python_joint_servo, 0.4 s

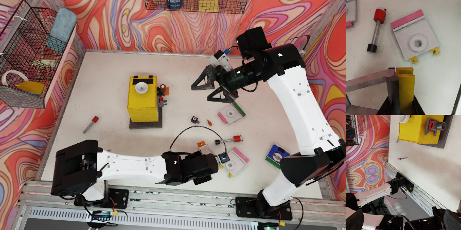R joints 24 100 117 -82 -48 25, 282 -43 330, -5 79 -62, 13 -61 -78, 91. L joints -78 93 56 -14 -16 -3, 131 -90 87, 39 -52 -76, -90 -40 -18, 24. Camera -87 24 853, 48 3 -88, 6 -100 0
right.servo_j([0.413, 1.750, 2.046, -1.440, -0.838, 0.444])
right.gripper.move(0.091)
left.servo_j([-1.365, 1.627, 0.973, -0.246, -0.280, -0.047])
left.gripper.move(0.024)

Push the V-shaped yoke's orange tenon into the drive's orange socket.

right.servo_j([0.423, 1.817, 2.136, -1.495, -0.990, 0.489])
left.servo_j([-1.339, 1.472, 0.852, 0.152, -0.427, -0.089])
left.gripper.move(0.000)
